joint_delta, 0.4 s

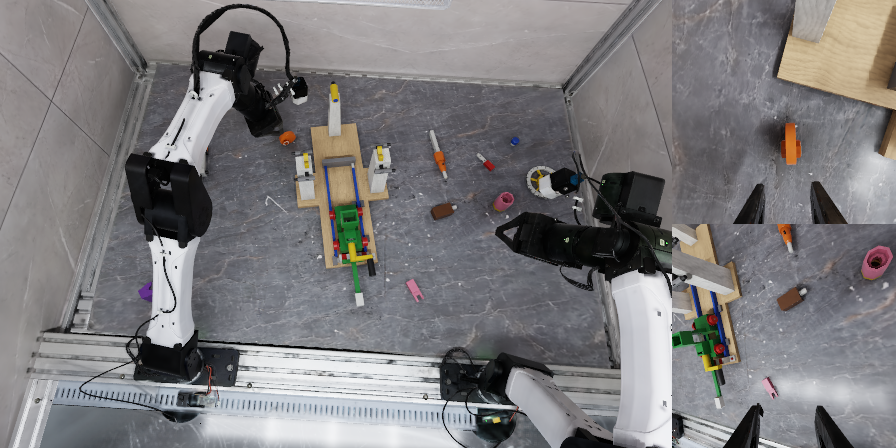R joints -12 67 64 -67 -25 1, 253 -286 199, 38 36 -85, -7 -91 -41, 39. L joints -9 142 134 -68 16 53, 529 179 81, 19 -31 -93, -89 -45 -4, 31. Camera 23 20 829, 34 1 -94, 6 -100 1

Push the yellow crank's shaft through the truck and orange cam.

R500500500500500500501 L491531480537500484501
